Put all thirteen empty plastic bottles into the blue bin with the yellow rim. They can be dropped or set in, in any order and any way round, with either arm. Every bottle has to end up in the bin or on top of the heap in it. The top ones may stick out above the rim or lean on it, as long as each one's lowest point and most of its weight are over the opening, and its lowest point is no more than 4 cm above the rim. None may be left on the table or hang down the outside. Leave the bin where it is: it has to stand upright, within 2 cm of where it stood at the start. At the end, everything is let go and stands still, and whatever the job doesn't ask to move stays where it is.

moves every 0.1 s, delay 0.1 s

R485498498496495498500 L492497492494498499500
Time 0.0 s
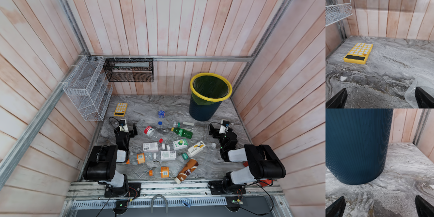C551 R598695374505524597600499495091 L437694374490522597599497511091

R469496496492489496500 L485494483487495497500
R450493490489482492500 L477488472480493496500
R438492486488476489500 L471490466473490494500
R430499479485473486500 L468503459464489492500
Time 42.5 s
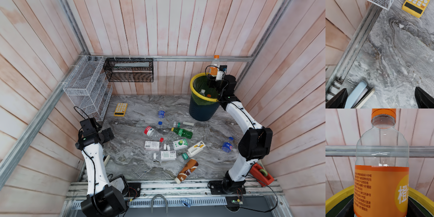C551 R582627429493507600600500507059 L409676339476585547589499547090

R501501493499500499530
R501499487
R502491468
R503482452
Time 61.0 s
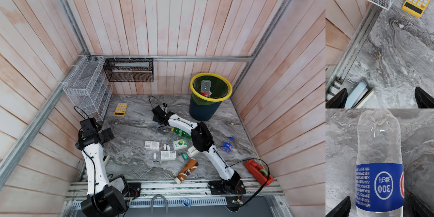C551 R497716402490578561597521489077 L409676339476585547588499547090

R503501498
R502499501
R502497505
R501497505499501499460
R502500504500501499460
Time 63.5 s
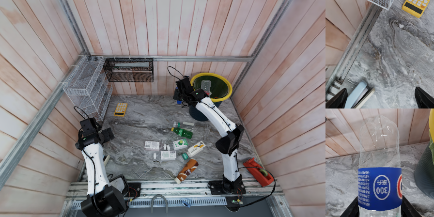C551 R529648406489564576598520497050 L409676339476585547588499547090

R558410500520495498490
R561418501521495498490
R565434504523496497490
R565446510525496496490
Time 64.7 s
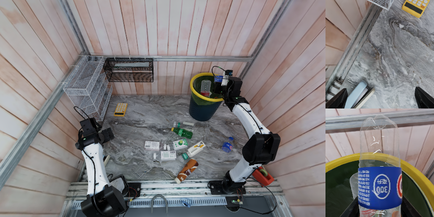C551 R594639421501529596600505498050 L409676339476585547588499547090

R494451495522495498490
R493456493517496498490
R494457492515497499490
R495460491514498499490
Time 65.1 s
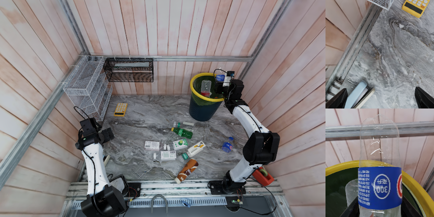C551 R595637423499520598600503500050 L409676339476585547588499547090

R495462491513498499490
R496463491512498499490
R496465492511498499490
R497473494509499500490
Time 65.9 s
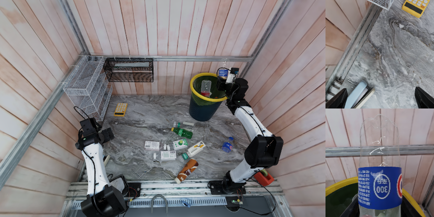C551 R594625420498506600600502502050 L409676339476585547588499547090

R499508502
R499508502
R499508502
R499508502
R499507502
R500506502
R500506502
R500506502
R500506501498500500540
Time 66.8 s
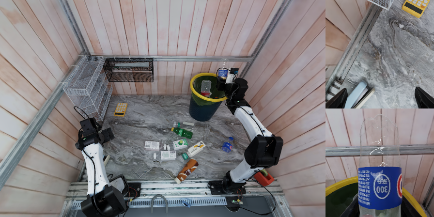C551 R594625420497506600600502503050 L409676339476585547588499547090

R500505501498500500540
R500503494499500500535
R501501488
R501491469
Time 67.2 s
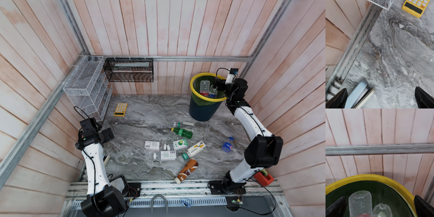C551 R594627420497508600600502503089 L409676339476585547588499547090

R502473450
R506466434497502502500
R510469427492503505500
R514495428481506507500
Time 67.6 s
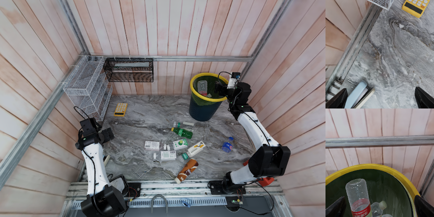C551 R594625408497513599600502503090 L409676339476585547588499547090

R517524431471508510500
R519547434464510512500
R522554434461512512500
R523554433462514512500
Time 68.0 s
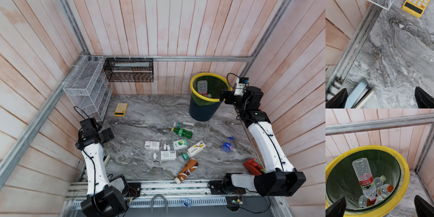C551 R596630388499536593599510497090 L409676339476585547588499547090

R521552432463515511500
R519555433463515511500
R518558435463516510500
R517560437463516510500
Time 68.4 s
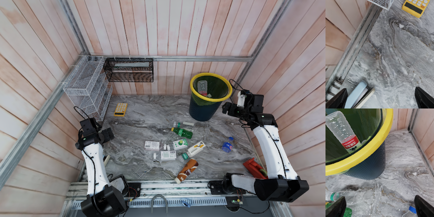C551 R601648371503569572597515481090 L409676339476585547588499547090

R515564438463516509500
R514569438461516509500
R512571439460516509500
R511566443462516508500
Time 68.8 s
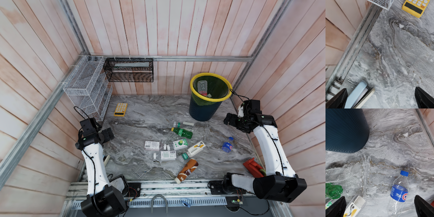C551 R605667355504590544592513463090 L409676339476585547588499547090

R510562445464516508500
R508551451468515507500
R507544456472514506500
R504526468481510504500
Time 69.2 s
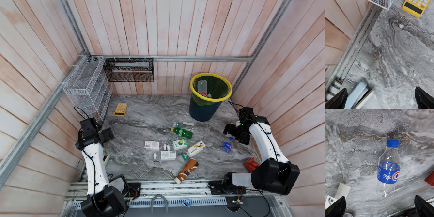C551 R608686341501599511585505448090 L409676339476585547588499547090

R502513476488507502500
R501502483493505501500
R501501485494504501500
R501501485494504501500
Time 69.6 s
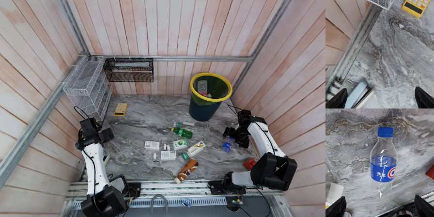C551 R608691338499600503583502444090 L409676339476585547588499547090

R501501485494504501500
R500501486494503501500
R500500489496502501500
R500500493
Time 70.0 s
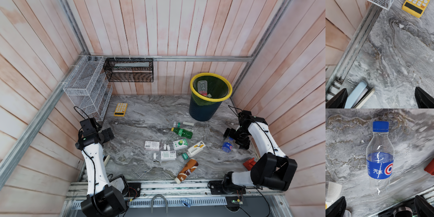C551 R609691335498600499581501442090 L409676339476585547588499547090

R500500497
hold
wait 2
R499515500
R497532498501501499500
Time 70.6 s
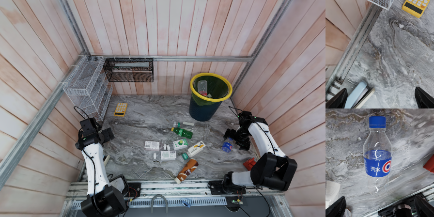C551 R609691334498600497580500441090 L409676339476585547588499547090

R498544499
R500545507503501499500
R503537515506500498500
R503532517506500498500
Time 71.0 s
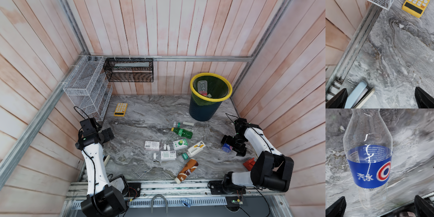C551 R607704329497600493579498439090 L409676339476585547588499547090

R503526515505500498500
R503522513504499499500
R502516512504499499500
R502512510503499499500
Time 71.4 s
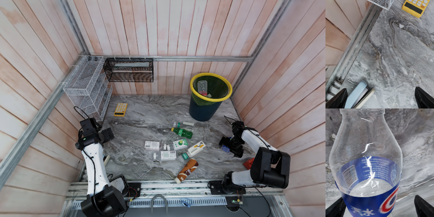C551 R608712331498600495579499439090 L409676339476585547588499547090

R502508509502499499460
R501506507502499499460
R501505505501499499460
R500504505501499500460
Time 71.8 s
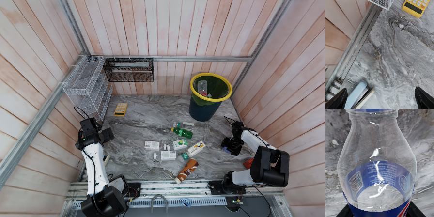C551 R608713332498600497579500439057 L409676339476585547588499547090

R500504504500499500460
R500503504500499500460
R500492504
R500481504
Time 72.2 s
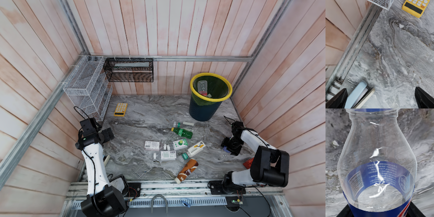C551 R608713332498600497579500439056 L409676339476585547588499547090

R500459503
R500439503
R498425509506496498490
R495420511511494497490
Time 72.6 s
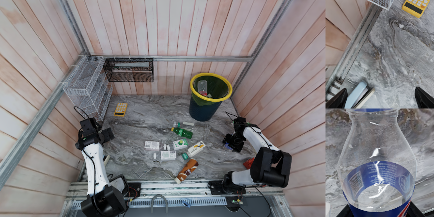C551 R609703336499600499579501439056 L409676339476585547588499547090

R491419516515491496490
R491420521517489496490
R490419528519488495490
R490419532521487494490
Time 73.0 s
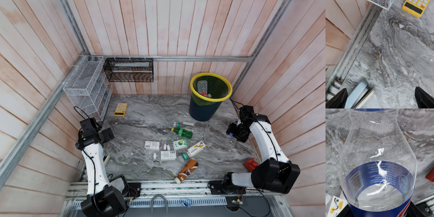C551 R607679344502599517584507446056 L409676339476585547588499547090

R490419536523487493490
R490422540523487493490
R490423544523487493490
R490423546524487492490
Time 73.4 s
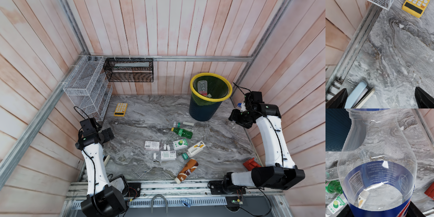C551 R604654358505591541590514459056 L409676339476585547588499547090

R489422549526487492490
R488421550527488491490
R487423554528488491490
R486424558529489491490
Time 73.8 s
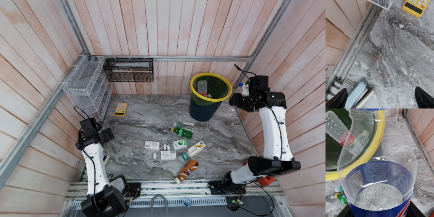C551 R601632374504578562595516473056 L409676339476585547588499547090

R486434562531489491490
R485440567533490491490
R485457569532490490490
R485463573534490490490
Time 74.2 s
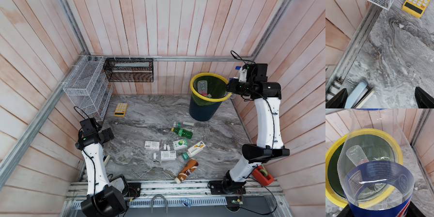C551 R597620393502564577598514486056 L409676339476585547588499547090

R488481570535491489490
R489496567535491489490
R492503555535492489490
R493488543539492490490
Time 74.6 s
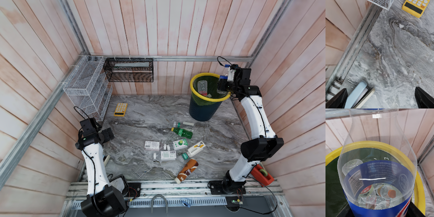C551 R594635413500554584600506495056 L409676339476585547588499547090

R494463527537493493490
R494450514533495496490
R495456506522496498490
R496459501517497499490
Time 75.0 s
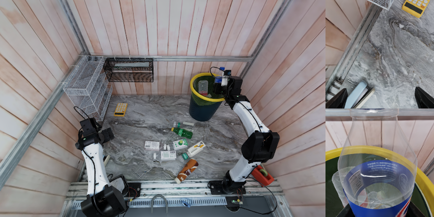C551 R594642422500537593600499501056 L409676339476585547588499547090

R497457499515498500490
R497459498514498500490
R498460498514498500490
R498461497513498500490
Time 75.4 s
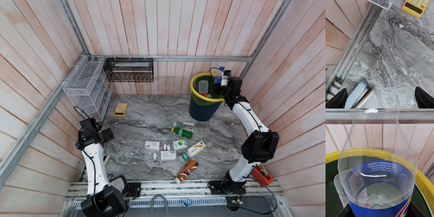C551 R593641422499534594600499501056 L409676339476585547588499547090

R498463497512498500490
R499469496510499499490
R499478498507499499490
R500490500504500500490
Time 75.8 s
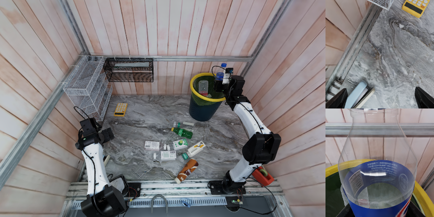C551 R593633422498525597600499503056 L409676339476585547588499547090

hold
R500504502
R500505501
R500506501
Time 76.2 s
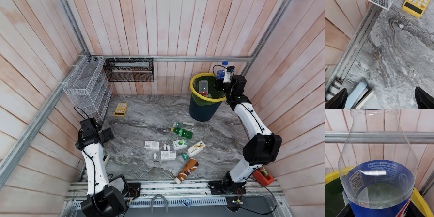C551 R593630422497522597600498503056 L409676339476585547588499547090

R500506501
R500506501
R500505501
R500505501
R500505501
R500505501
R500505500498500500535
R500505500498500500535
R500502493498500500530
R500499487
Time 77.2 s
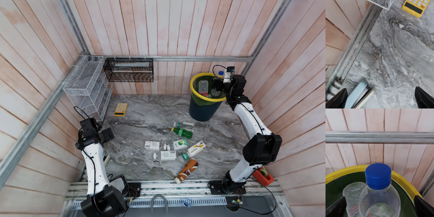C551 R593630422497522597600498503089 L409676339476585547588499547090

R501487469
R501471451
R487465438497494495500
R472469433493489491500
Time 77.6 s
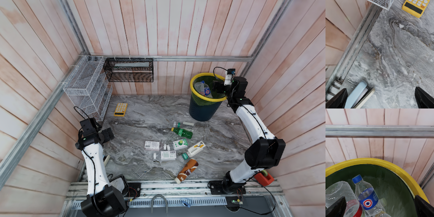C551 R593629414497526597600498503090 L409676339476585547588499547090

R453492435486482485500
R443515439479478481500
R439528443476474478500
R440532443476473476500
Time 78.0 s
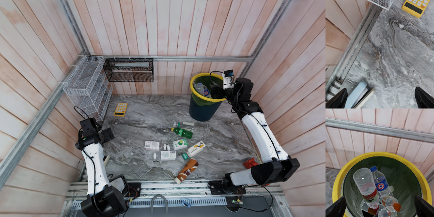C551 R577624396484535592597488521090 L409676339476585547588499547090

R442537446477472476500
R444541449478471476500
R450553461477472476500
R453565473476472475500
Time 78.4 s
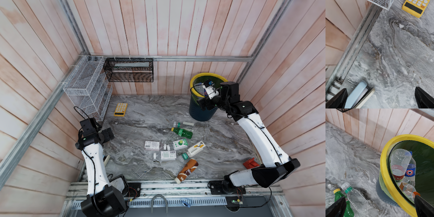C551 R556633381469558575582476552090 L409676339476585547588499547090

R458579487474472475470
R462584493474472475470
R467581499475472477484
R470577500476472479500
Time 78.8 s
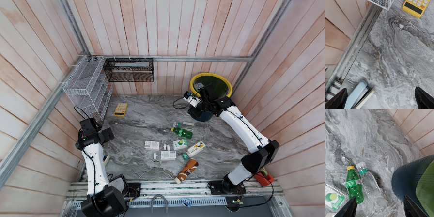C551 R541658379469582548558476578061 L409676339476585547588499547090

R474572502477471482500
R478570501477471483500
R486561500477474487500
R493553498478477490500
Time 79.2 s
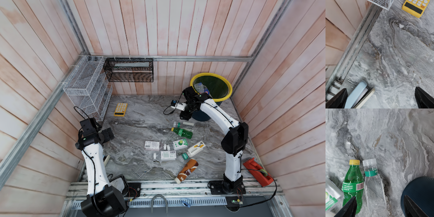C551 R532682385475594523533486593061 L409676339476585547588499547090

R500532490482483494500
R506515484487489496500
R508503481490494498500
R508498484493497499500
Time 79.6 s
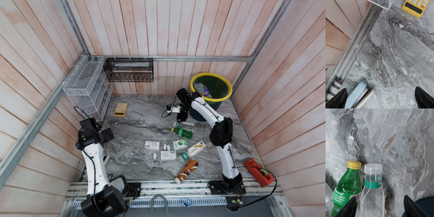C551 R528693386478597508518496598061 L409676339476585547588499547090

R507498487493498499500
R508498488494498499500
R507498489494499499500
R506499492496499499500
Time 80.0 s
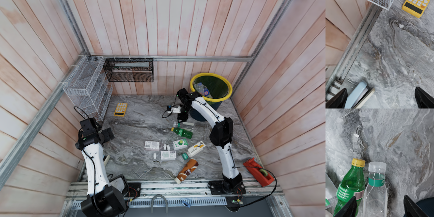C551 R529693385478597504515499599061 L409676339476585547588499547090

R503499494497500499500
R501499497
hold
hold
